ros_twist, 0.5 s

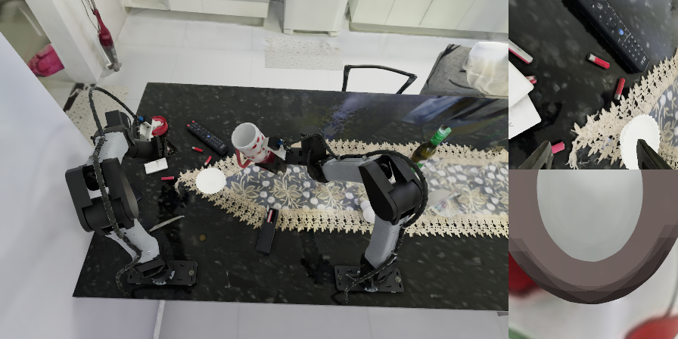R 365 23 126, 26 92 -29, 94 -18 28, 77. L 365 343 111, 45 -46 -77, -2 -86 50, 70. Camera -176 44 892, 53 0 -85, 3 -100 2

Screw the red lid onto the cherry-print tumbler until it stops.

right_twist: {linear: {x: 0.051, y: -0.024, z: 0.003}, angular: {x: -0.01, y: -0.13, z: 0.24}}
right_gripper: {position: 0.036}
left_twist: {linear: {x: 0.103, y: 0.076, z: -0.007}, angular: {x: 0.21, y: -0.25, z: -0.30}}
left_gripper: {position: 0.093}
